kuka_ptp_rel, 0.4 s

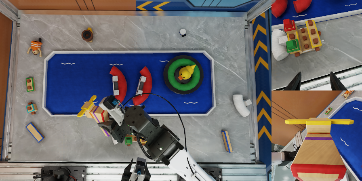R joints 46 95 75 -17 -33 20, 256 94 230, 8 86 -50, 72 -40 -57, 31. L joints -96 96 66 -51 -41 -79, 79 -28 106, 64 -18 -75, -23 -97 3, 52. Camera 301 -10 860, 10 -1 -100, 1 -100 1

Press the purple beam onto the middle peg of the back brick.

R: PTP_REL {A1 9.30, A2 10.27, A3 17.11, A4 -27.57, A5 17.19, A6 -21.68}
R: GRIP(0.0)
L: PTP_REL {A1 -0.03, A2 -0.09, A3 -0.21, A4 0.21, A5 -0.10, A6 0.26}
L: GRIP(53.0)
